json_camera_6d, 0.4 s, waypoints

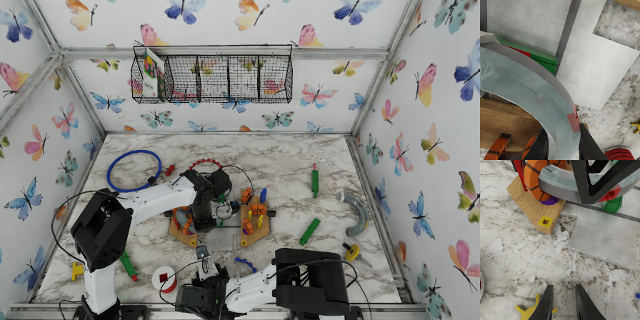R -100 331 823, -25 -17 95, 94 -27 20, 25. L -114 217 874, -1 63 78, 30 75 -59, 29. Camera 883, 0 -63 -78
{"right": {"position": [-0.100, 0.331, 0.823], "rotation": [-0.223, -0.947, -0.233, 0.942, -0.271, 0.200], "gripper": 0.025}, "left": {"position": [-0.114, 0.217, 0.874], "rotation": [0.953, -0.229, 0.199, 0.303, 0.746, -0.593], "gripper": 0.029}}

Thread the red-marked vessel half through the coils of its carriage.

{"right": {"position": [-0.101, 0.330, 0.822], "rotation": [-0.229, -0.946, -0.232, 0.938, -0.278, 0.206], "gripper": 0.026}, "left": {"position": [-0.118, 0.220, 0.871], "rotation": [0.976, -0.163, 0.145, 0.218, 0.761, -0.611], "gripper": 0.026}}
